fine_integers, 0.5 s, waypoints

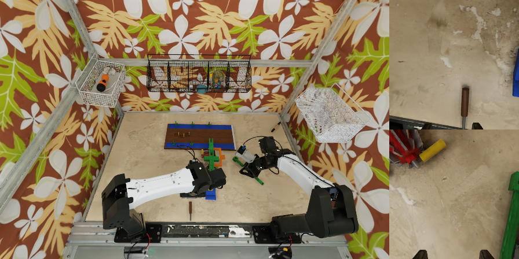R 272 -190 88, 18 47 -86, 79 -60 -16, 42. L 146 81 137, 24 18 -95, 7 -98 -17, 34. Camera -109 64 874, 63 0 -78, 0 -100 1
27207,-19019,8754,-24653,-11594,-5324,4246,14568,8128,13653,-29401,-702,-3638,3366

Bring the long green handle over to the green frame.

31551,-20789,7660,-28352,-10868,-1309,4254,13284,9131,10585,-30494,-503,2453,3321
